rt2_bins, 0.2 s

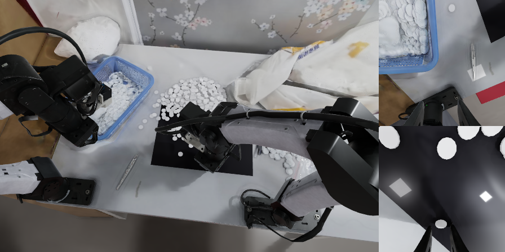R 122 -118 16, -1 -1 -100, 84 -54 0, 21. L 118 208 145, 7 -4 -100, -51 -86 0, 39. Camera -106 -81 704, 44 6 -90, 11 -99 -1

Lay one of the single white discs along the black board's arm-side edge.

0 128 128 128 128 128 128 172 128 128 128 128 128 128 143
